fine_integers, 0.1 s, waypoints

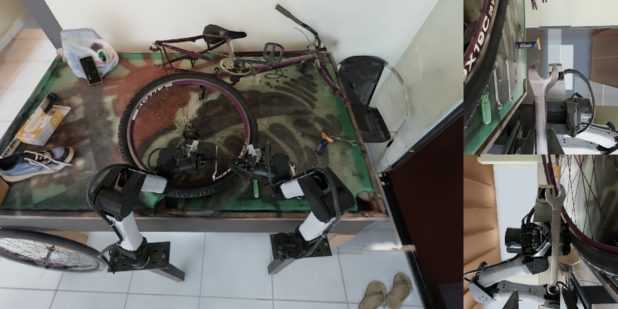R 287 -58 186, 30 95 -2, -2 -2 -100, 33. L 327 16 166, 23 -97 -7, -1 -7 100, 9. Camera -171 -30 978, 54 -3 -84, -7 -100 -1
28665,-5824,18640,-15761,2529,-2329,3342,32656,1619,16565,16361,1667,1942,943

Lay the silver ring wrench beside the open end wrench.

29137,-6263,18863,-15617,2946,-2573,3446,33762,-367,18625,15849,2275,2035,0
